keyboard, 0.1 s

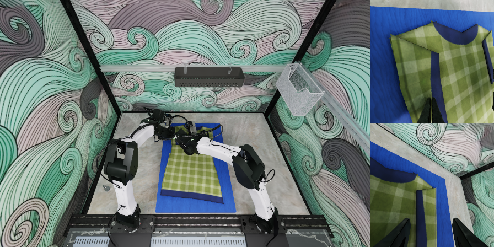R 101 739 552, 45 43 78, 73 -68 -5, 55. L -61 774 566, 56 77 29, 83 -49 -27, 3. Camera 899, 0 76 65, 100 0 0

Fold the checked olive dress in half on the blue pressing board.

R> r7 s4 k1 q3 j1 L> d1 r12 s4 i1 e2 z15
